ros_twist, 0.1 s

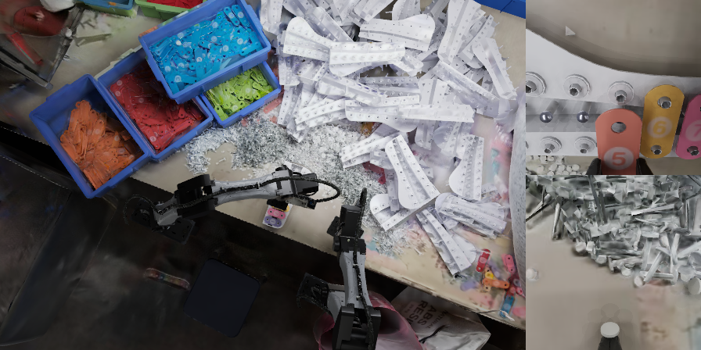R 238 -258 29, 35 -2 -94, -8 -100 -1, 1. L 235 -22 66, 0 1 -100, -100 -7 0, 23. Camera 51 -40 1408, 16 7 -98, 41 -91 0

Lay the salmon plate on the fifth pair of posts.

right_twist: {linear: {x: 0.000, y: 0.000, z: 0.000}, angular: {x: 0.00, y: 0.00, z: 0.00}}
right_gripper: {position: 0.000}
left_twist: {linear: {x: -0.003, y: -0.002, z: -0.005}, angular: {x: 0.00, y: 0.00, z: 0.00}}
left_gripper: {position: 0.012}
